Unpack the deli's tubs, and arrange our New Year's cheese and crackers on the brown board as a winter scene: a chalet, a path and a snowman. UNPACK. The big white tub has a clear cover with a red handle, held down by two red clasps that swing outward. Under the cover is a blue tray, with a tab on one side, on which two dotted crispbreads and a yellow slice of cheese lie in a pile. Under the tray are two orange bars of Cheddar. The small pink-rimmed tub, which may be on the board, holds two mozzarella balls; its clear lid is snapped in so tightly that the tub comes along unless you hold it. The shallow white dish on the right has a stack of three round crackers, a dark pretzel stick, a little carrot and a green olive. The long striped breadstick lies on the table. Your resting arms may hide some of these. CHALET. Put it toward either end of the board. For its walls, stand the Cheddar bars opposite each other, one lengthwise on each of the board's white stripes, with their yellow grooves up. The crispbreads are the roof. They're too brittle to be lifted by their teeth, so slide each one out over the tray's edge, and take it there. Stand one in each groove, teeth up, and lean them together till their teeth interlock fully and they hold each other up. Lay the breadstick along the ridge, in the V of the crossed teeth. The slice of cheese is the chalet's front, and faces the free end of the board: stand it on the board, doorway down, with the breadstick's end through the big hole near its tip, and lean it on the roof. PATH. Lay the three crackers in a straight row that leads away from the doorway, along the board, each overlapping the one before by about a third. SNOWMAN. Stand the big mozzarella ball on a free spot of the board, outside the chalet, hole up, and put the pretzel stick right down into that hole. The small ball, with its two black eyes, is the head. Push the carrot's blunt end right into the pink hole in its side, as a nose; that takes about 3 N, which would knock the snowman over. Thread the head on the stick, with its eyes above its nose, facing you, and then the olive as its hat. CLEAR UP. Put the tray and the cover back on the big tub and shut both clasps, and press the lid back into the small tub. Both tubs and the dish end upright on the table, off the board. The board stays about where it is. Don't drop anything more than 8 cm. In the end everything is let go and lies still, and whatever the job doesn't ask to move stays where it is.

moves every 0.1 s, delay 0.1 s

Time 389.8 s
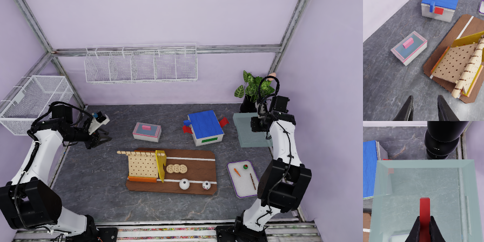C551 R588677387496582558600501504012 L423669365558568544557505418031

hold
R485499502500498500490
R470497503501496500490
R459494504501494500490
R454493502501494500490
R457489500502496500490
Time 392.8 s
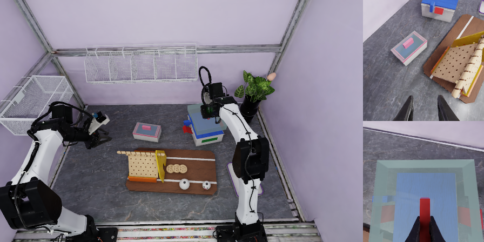C551 R533683411484583554597503525012 L423669365558568544557505418031

R500497501
R500497501
R500497501
R500497501
R500497501
R500497500
R500497501
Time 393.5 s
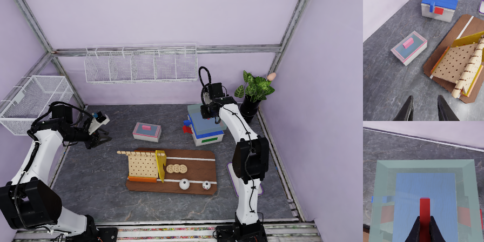C551 R533683411485583554597502525012 L423669365558568544557505418031

R500497501
R501497501
R500497501
R500497501
R500497501
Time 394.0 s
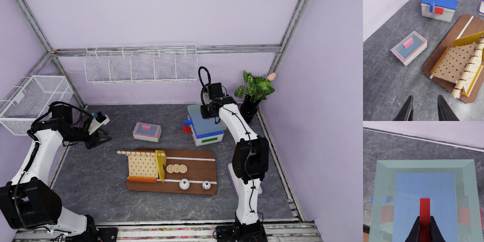C551 R533683411485583554597501524012 L423669365558568544557505418031

hold
hold
hold
hold
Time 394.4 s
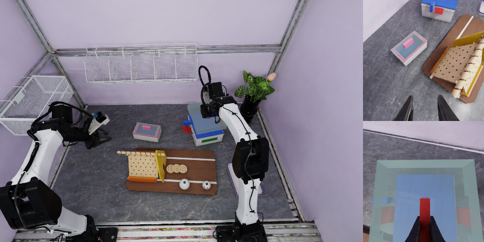C551 R533682411485582555597501524012 L423669365558568544557505418031

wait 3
R501505500
R502509500
R502514500
R503518500
R503519500
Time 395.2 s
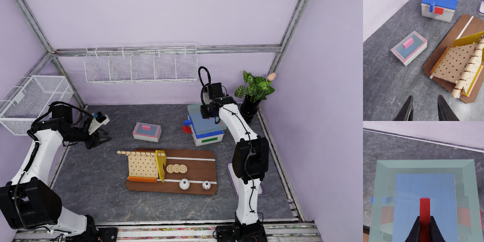C551 R533684411485583554597501524012 L423669365558568544557505418031

R503515501
R502511502
R502510503
R503510502
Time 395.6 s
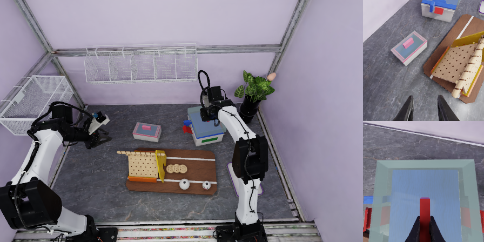C551 R533688411485583553597501524012 L423669365558568544557505418031

R503511502
R503509501
R503506501
R503504501
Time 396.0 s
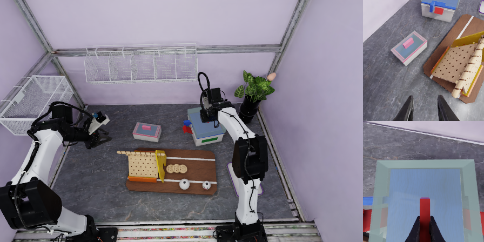C551 R533690411485583554597501524012 L423669365558568544557505418031

R503504501
R502503499
hold
R501496500
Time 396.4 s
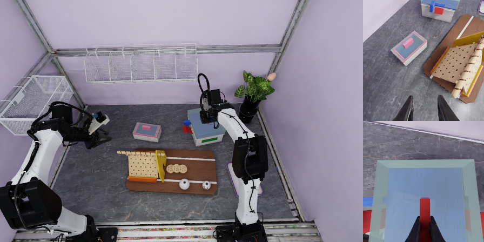C551 R533692411485583554597501524012 L423669365558568544557505418031

R500495500
R501496500
R501496499
R501496499
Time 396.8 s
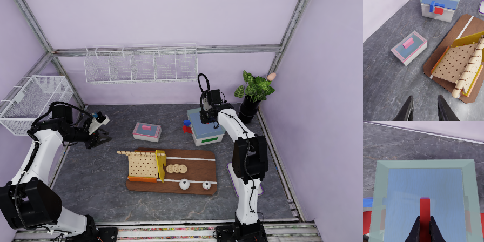C551 R533692411485583554597501524012 L423669365558568544557505418031

R501496499
R501496499
R501496499
R501496499
R500496499
R500497499
R500497499
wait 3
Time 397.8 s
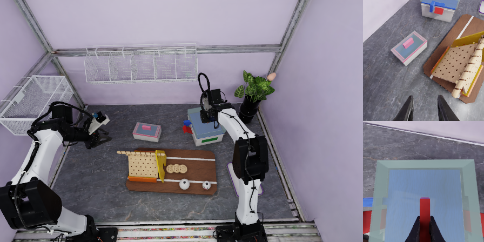C551 R533691411485582555597501524012 L423669365558568544557505418031

hold
R500503499
R500505500
R500507500
R500507500
R500507501
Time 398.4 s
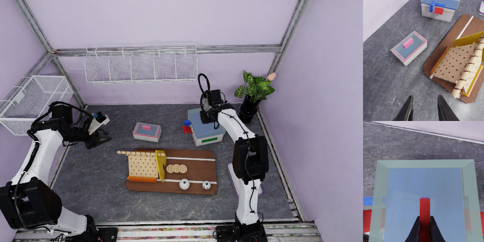C551 R533692411485583554597501524012 L423669365558568544557505418031

R500508501
R499507502
R500509501
R500508501
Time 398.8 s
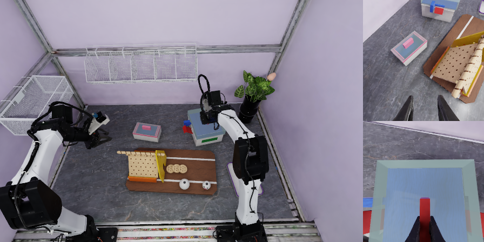C551 R533693411485582555597501524012 L423669365558568544557505418031

R500508500
R500505501
R500505501
R500505501
R500505501
R500505501
R500505501
R500505501
R500504500
R500504500
R500504501
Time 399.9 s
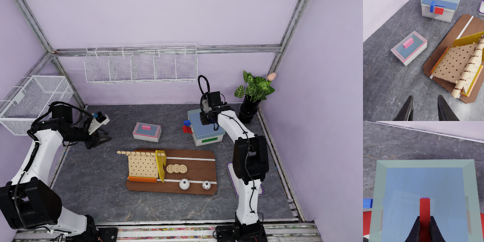C551 R533694411485582555597501524012 L423669365558568544557505418031

R500503501
R499503500
R499503500
R499503500
R499503500
R500503500
R499503500
R499503500
R499502501
R500502500
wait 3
R500501500500500500524 L514505506498500501478
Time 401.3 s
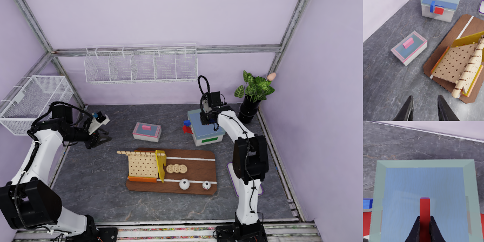C551 R533695411485582555597501524012 L423669365558568544557505418031

R500501500500500501524 L527509511496499502478
R500501500500500500520 L537514516495498504488
R500504496 L526514516495496503500
R501505495497499500500 L521518519495493504490
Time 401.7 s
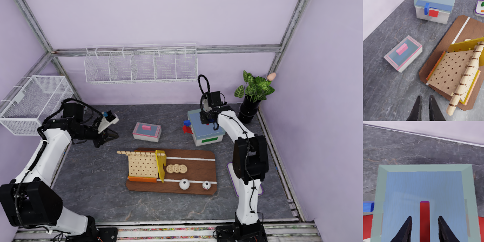C551 R533694412485581557597501524035 L433670366559570541553504415010

R501505495497499500500 L522518521495492504490
R501505495497499500500 L529520523494492505500
R501505495497500500500 L525516519495493504500
R501492495 L523514522497492504500
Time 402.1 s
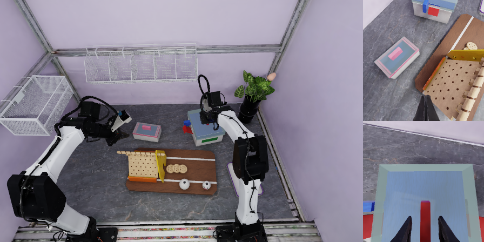C551 R533694412484581557597501525035 L443675370555575537555501416000

R501478496 L524511524499491504500
R500464498 L531512528499491505500
R500462502 L526511523499493504500
R503463500502499500494 L525511523500492504500
